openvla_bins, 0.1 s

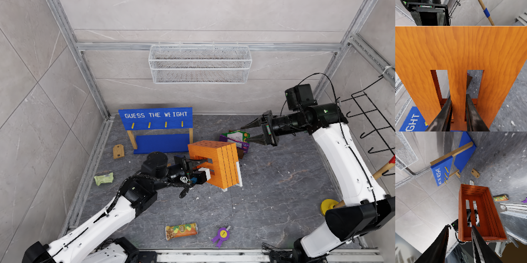R 162 6 691, -84 21 50, 33 93 17, 36. L 21 111 706, 85 -21 48, 18 98 11, 20. Camera 891, 1 -64 -77

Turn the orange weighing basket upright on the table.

124 126 117 131 120 125 99 125 130 122 135 133 126 0
